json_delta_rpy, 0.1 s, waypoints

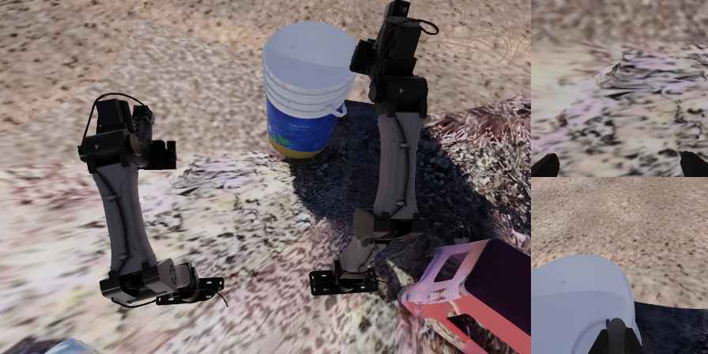R 439 -272 460, 93 -12 -35, -19 -97 -17, 12. L 281 267 289, 50 -2 -87, -2 -100 1, 92. Camera -155 1 931, 49 -2 -87, -6 -100 -1

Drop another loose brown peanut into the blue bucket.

{"right": {"position": {"x": 42.7, "y": 67.7, "z": 43.2}, "rotation": {"roll": -8.6, "pitch": -8.9, "yaw": 13.5}, "grip": 0.09}, "left": {"position": {"x": -0.1, "y": 0.0, "z": 0.2}}}
